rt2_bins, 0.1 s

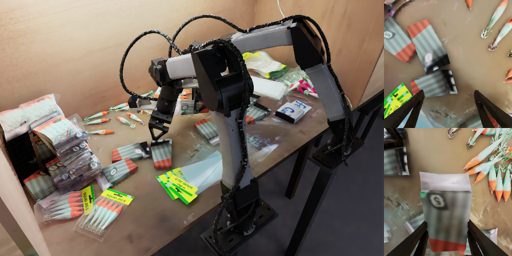R 419 51 82, 20 30 -93, 85 -53 1, 60. L 396 227 80, 21 23 -95, 72 -70 -1, 88. Camera -257 588 705, 61 -47 -65, -61 -79 -1

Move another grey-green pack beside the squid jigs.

0 134 141 122 128 129 133 120 132 141 124 128 127 144 12
